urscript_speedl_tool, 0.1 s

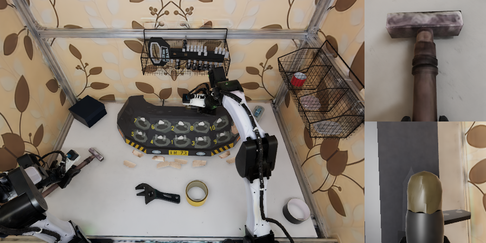R 73 682 642, -40 82 41, 7 -42 90, 24. L -464 844 431, 31 73 61, 76 19 -62, 21. Camera 881, 0 77 64, 100 0 0

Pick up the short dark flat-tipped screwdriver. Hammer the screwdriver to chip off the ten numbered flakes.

speedl(in_tool([0.000, 0.000, 0.000, 0.02, -0.02, 0.01]), a=5) # right
rq_move(255) # right
speedl(in_tool([0.006, -0.029, -0.007, 0.11, -0.04, 0.06]), a=5) # left
rq_move(255) # left
